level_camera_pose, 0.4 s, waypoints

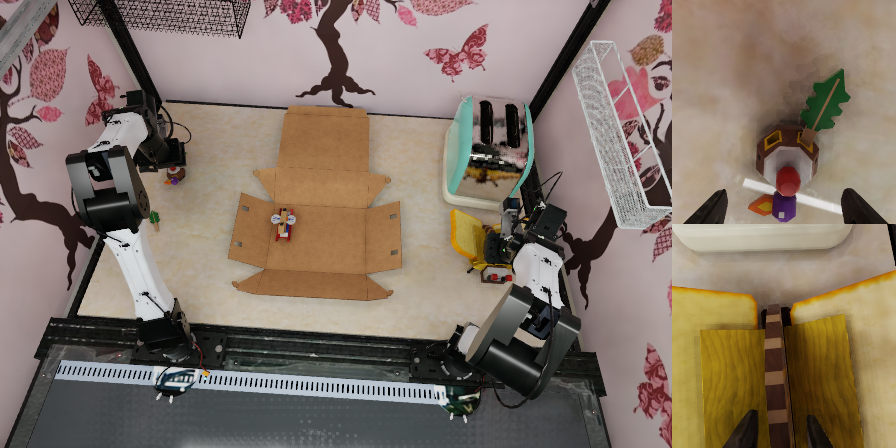R 396 841 425, 4 85 52, 100 0 -8, 30. L -435 859 669, -5 97 25, 98 0 20, 69. Camera 915, 2 87 50, 100 -2 0
R599710356504585552600500492030 L391715417495597525598500520069

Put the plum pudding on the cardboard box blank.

R599703352504585553600500493030 L391715417495597525598500520070
